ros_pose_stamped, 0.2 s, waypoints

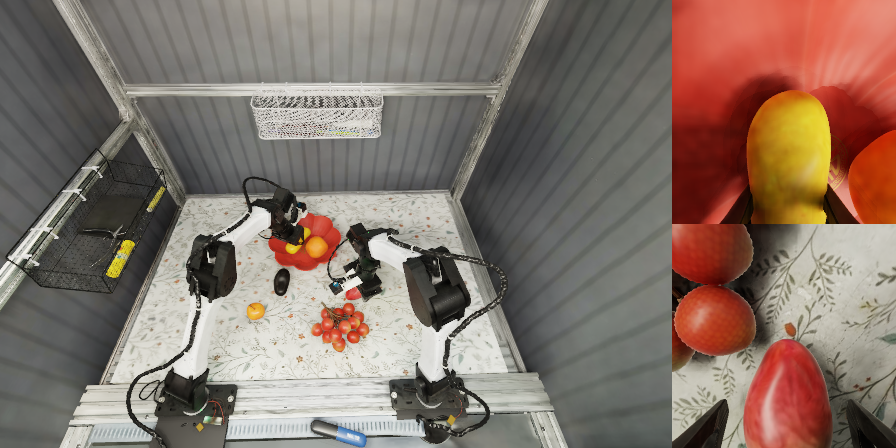R 297 -141 30, -8 15 -99, 88 47 0, 83. L 496 68 31, 20 -31 -93, -49 -85 17, 36. Camera -129 -63 893, 63 -1 -78, -2 -100 -1
right_pose: {position: {x: 0.2967, y: -0.1413, z: 0.0302}, orientation: {x: -0.512, y: -0.855, z: -0.044, w: 0.074}}
right_gripper: {position: 0.0833}
left_pose: {position: {x: 0.4955, y: 0.0680, z: 0.0313}, orientation: {x: 0.952, y: -0.241, z: 0.138, w: 0.126}}
left_gripper: {position: 0.0365}

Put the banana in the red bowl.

right_pose: {position: {x: 0.2967, y: -0.1412, z: 0.0302}, orientation: {x: -0.511, y: -0.855, z: -0.044, w: 0.073}}
right_gripper: {position: 0.0843}
left_pose: {position: {x: 0.4976, y: 0.0671, z: 0.0354}, orientation: {x: 0.951, y: -0.240, z: 0.144, w: 0.127}}
left_gripper: {position: 0.0000}
